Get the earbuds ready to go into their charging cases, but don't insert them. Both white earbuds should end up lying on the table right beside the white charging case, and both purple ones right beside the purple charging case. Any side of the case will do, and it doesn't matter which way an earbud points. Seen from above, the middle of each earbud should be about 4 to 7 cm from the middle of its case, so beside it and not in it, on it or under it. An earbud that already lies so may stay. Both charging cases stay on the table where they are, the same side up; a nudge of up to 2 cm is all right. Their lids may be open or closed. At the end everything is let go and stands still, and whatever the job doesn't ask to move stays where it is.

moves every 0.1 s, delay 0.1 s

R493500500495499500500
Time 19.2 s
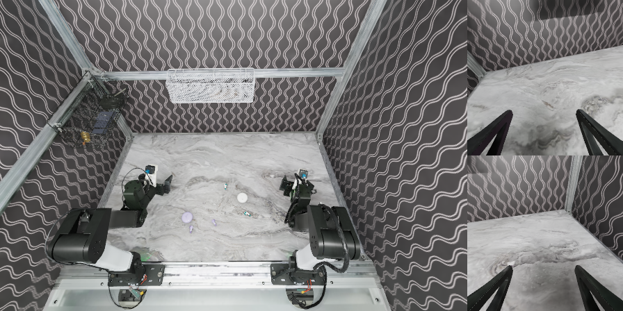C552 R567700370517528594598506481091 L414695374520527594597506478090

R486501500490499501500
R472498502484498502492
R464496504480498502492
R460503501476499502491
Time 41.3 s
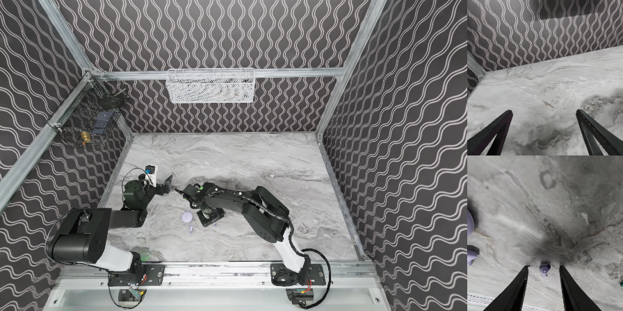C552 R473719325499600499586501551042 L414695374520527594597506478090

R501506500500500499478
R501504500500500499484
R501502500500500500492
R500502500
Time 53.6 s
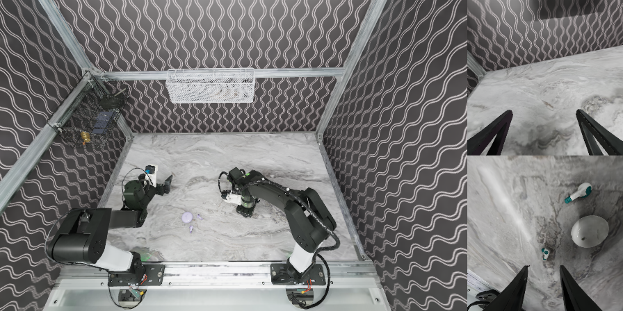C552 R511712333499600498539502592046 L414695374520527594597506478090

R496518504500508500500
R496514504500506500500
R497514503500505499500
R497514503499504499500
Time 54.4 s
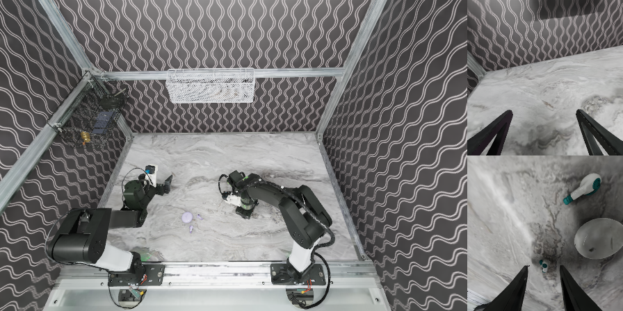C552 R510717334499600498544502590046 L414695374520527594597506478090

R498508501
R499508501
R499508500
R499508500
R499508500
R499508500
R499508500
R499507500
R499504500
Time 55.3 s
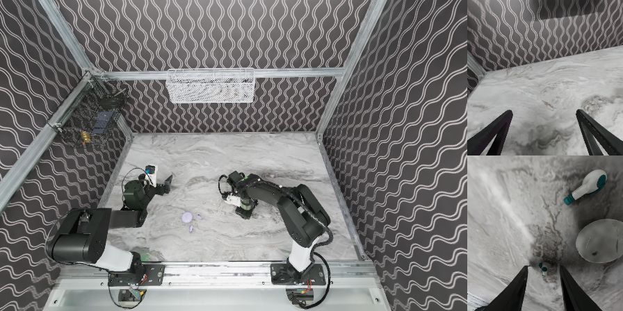C552 R510719334499600498545502589046 L414695374520527594597506478090

hold
hold
hold
hold
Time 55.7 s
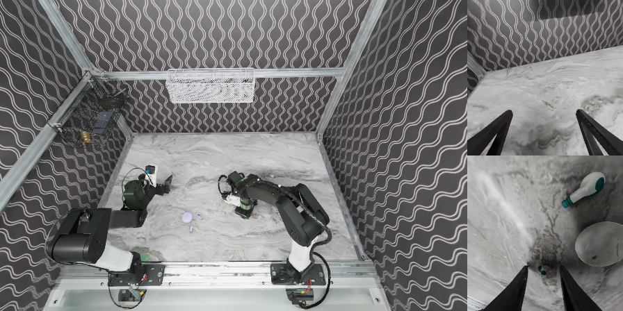C552 R510719334499600498546502589046 L414695374520527594597506478090

R500503500500500500486
R501505500500500500486
R500504500500500500477
R500503500500500500484
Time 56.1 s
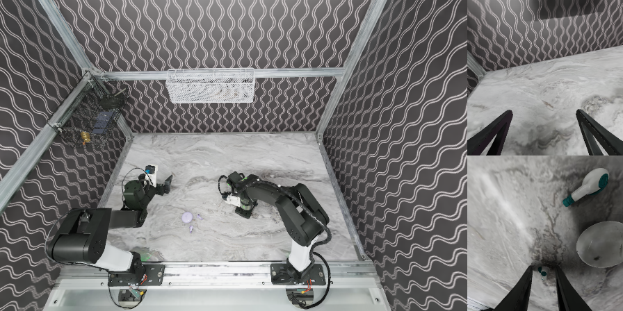C552 R510720334499600498547502589029 L414695374520527594597506478090

R500503498499500500492
R500503497
R500503497
R500503497
R501503497498500500490
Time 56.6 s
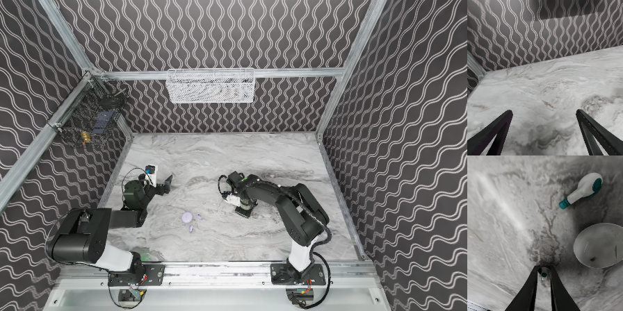C552 R510720335499600499547501588017 L414695374520527594597506478090

R500503496498499500490
R500503496498499500492
R500503496498499500492
R500503496498500500492
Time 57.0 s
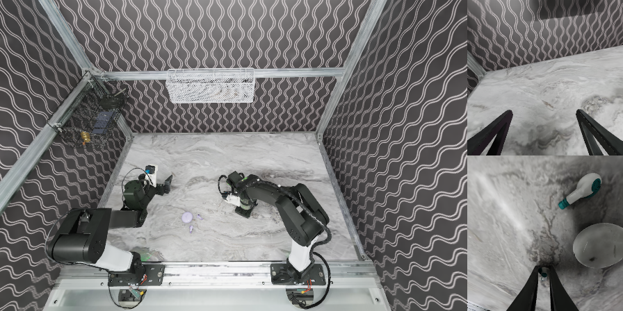C552 R510720335499600500547501588015 L414695374520527594597506478090

R500503496
R500503497
R500495497
R500487497
R498476505
R495465513
R493475516
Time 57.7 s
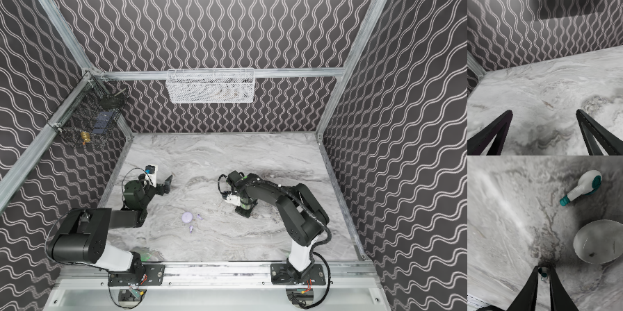C552 R510717336500600499547501588015 L414695374520527594597506478090

R498493510
R503509502496498498490
R503511501497498498490
R501507503
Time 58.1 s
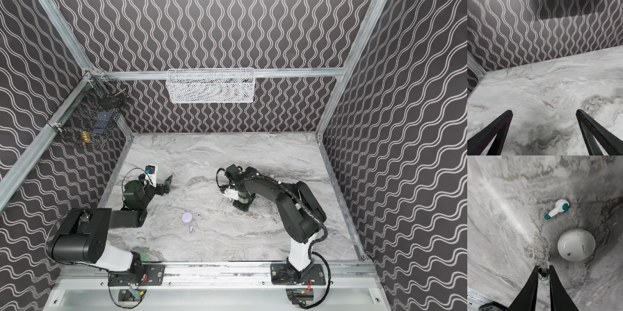C552 R508715339499600499548501588015 L414695374520527594597506478090

R500503504
R500504504
R500506503
R500508502
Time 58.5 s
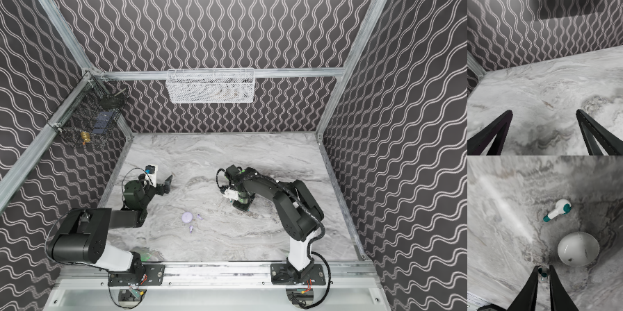C552 R508717340500600498548502588015 L414695374520527594597506478090

R500507502
R500504502
R500502502
R500500502
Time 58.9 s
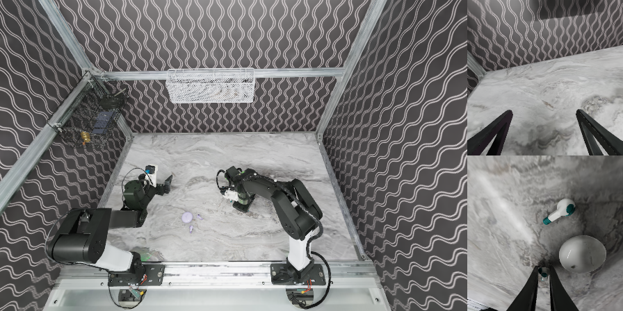C552 R508719340500600498548502588015 L414695374520527594597506478090

hold
hold
hold
hold
hold
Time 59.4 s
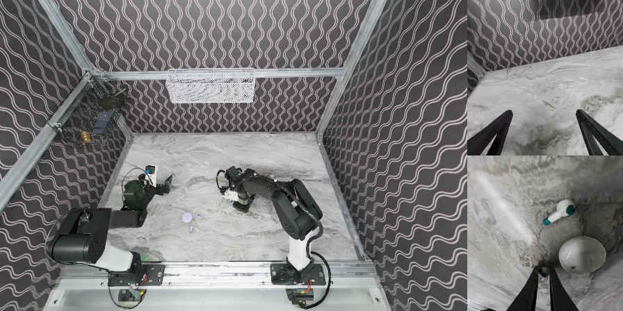C552 R508719340500600498547502588015 L414695374520527594597506478090

hold
hold
hold
hold
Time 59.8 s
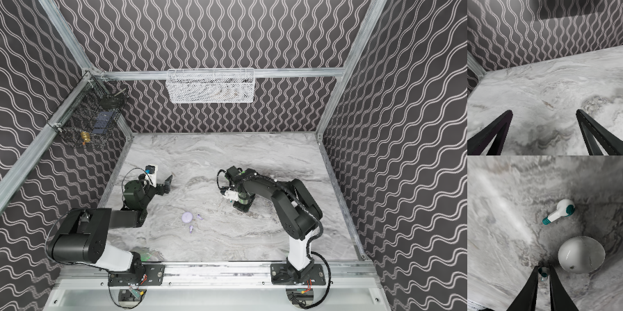C552 R508719340500600498546502589015 L414695374520527594597506478090

R500500501500500501514
R500500501500500501512
R500500500500500500509
hold
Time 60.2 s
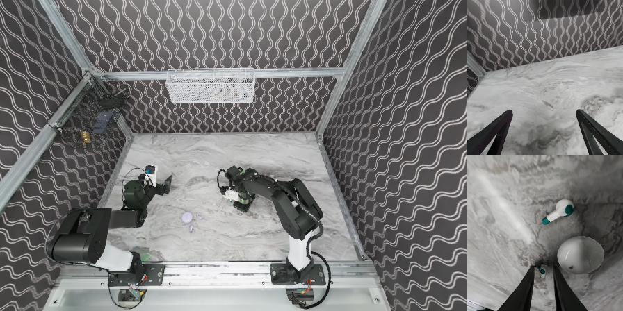C552 R508719340499600498546502589027 L414695374520527594597506478090

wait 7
R500492500
R500484500
R504468500
R506453501
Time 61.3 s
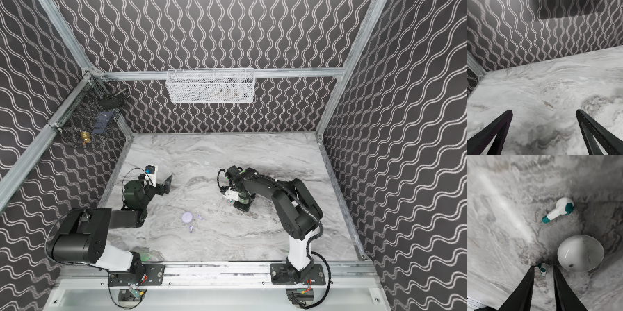C552 R509718340500600497546502589027 L414695374520527594597506478090

R523447499501501501508
R540446496501500501508
R551458494500500500509
R546470492499498500505
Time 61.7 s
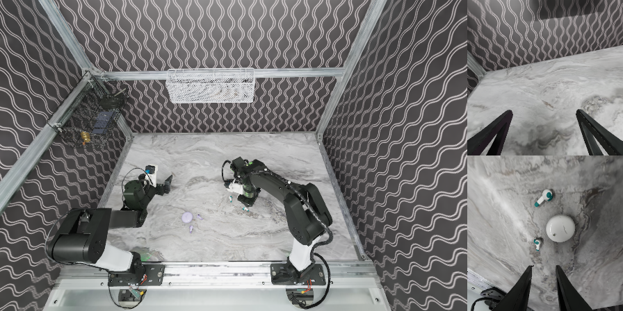C552 R515705342499600499548501588035 L414695374520527594597506478090

R537482490498496499500
R525490489498496499500
R521491490498496500505
R518491492500497500505
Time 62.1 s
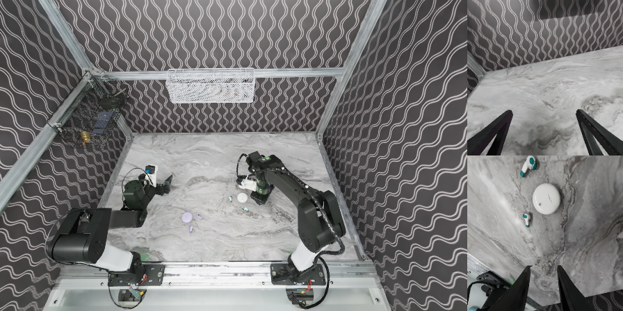C552 R526700341499600498548502588040 L414695374520527594597506478090

R518490493
R516491493
R514492494
R510493494
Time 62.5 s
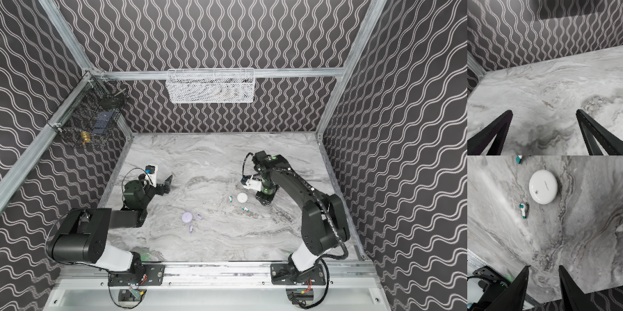C552 R531699341499600498548502588043 L414695374520527594597506478090

R510493494
R510493494
R512492494
R510493494
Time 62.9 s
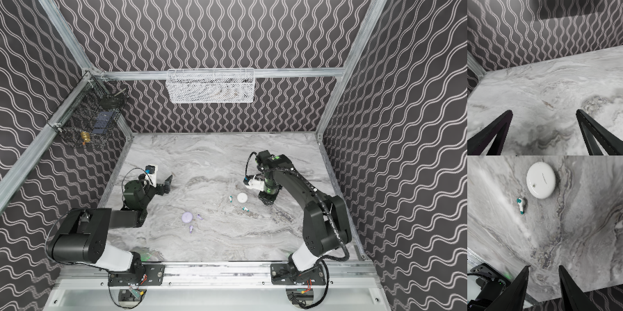C552 R533698341499600498547502588043 L414695374520527594597506478090

R507494494
R504494494
R504495494
R503494494
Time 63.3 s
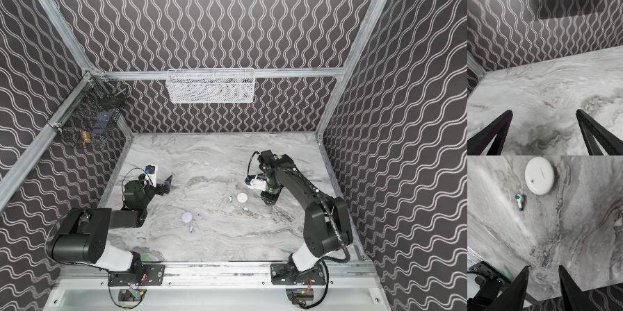C552 R535698340499600498547502588043 L414695374520527594597506478090

R503494495
R503494495
R503494495
R503494495
R503494495
R503495496
R502498497
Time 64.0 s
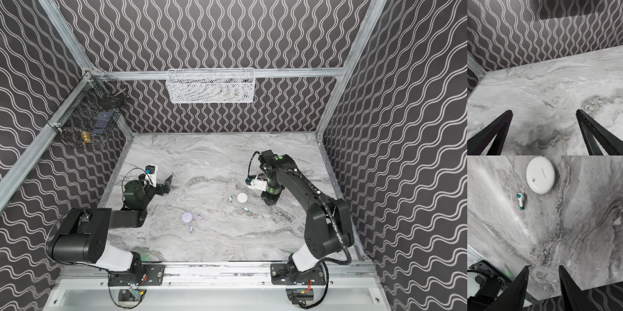C552 R535696340499600499546502589043 L414695374520527594597506478090

R501500498
hold
hold
hold
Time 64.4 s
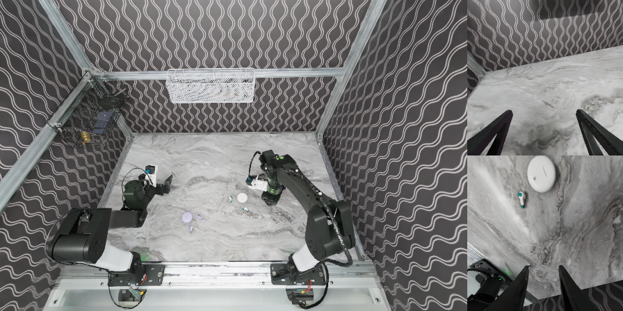C552 R535696339499600499546502589043 L414695374520527594597506478090

hold
hold
hold
hold
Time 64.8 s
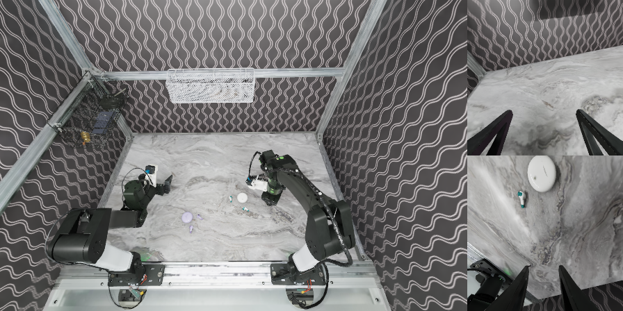C552 R535696339499600498546502589043 L414695374520527594597506478090

hold
hold
hold
hold
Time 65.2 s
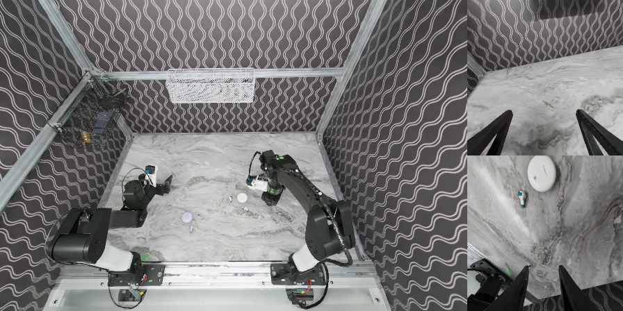C552 R536696339499600498546502589043 L414695374520527594597506478090

hold
hold
hold
hold
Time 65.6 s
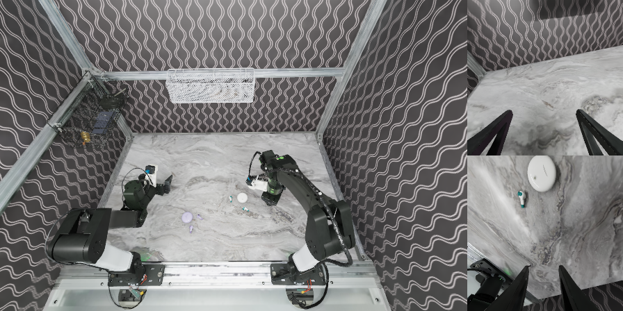C552 R536696339499600498546502589043 L414695374520527594597506478090

done
